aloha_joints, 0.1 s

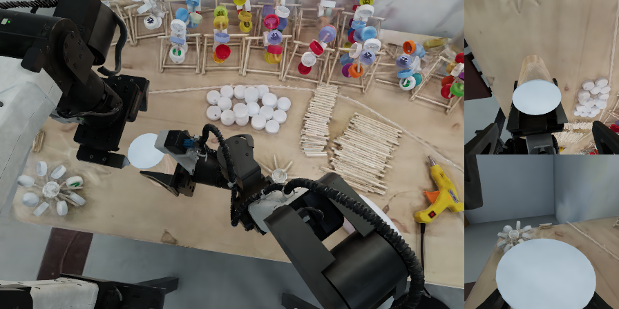R joints 44 122 47 67 -41 -1, 272 180 97, 10 99 -11, 99 -11 -8, 62. L joints -2 91 87 -84 8 -87, 283 196 187, 3 -14 -99, 100 -8 4, 94. Camera 105 4 700, 31 4 -95, 14 -99 0
[-0.039, 1.596, 1.523, -1.466, 0.139, -1.521, 1.00, 0.761, 2.124, 0.812, 1.170, -0.710, -0.011, 0.66]

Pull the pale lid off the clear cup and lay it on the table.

[-0.043, 1.603, 1.516, -1.505, 0.165, -1.526, 1.00, 0.747, 2.107, 0.787, 1.247, -0.730, -0.037, 0.53]
